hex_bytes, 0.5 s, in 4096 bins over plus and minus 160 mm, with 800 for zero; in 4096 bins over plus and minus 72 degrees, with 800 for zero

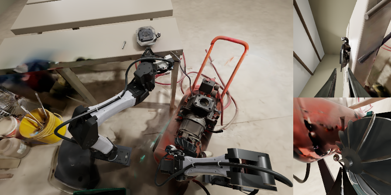R 147 863 141, 31 80 52, 36 -60 71, 0. L -38 518 550, 3 -7 100, 4 100 7, 24. Camera 1343, -8 87 49, 100 9 0

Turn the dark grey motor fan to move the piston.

8807B58767F1808806FFF800800800800800800BC9
